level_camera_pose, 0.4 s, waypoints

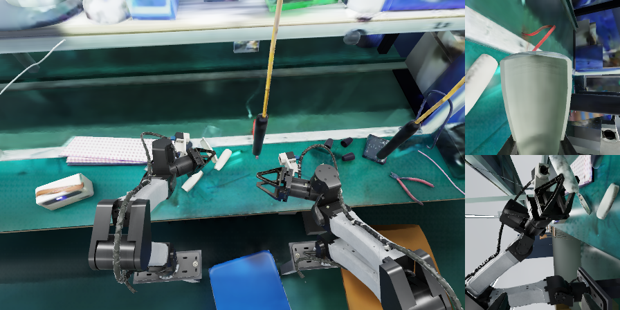R 81 705 295, -96 9 25, 7 99 -7, 59. L -78 766 412, 76 38 53, 43 -90 4, 32. Camera 895, 0 88 48, 100 0 0
R520676324404509525507599493059 L481691353576538553543410504032

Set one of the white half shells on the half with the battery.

R519672323403501525501600499058 L492682342590520540523403495028
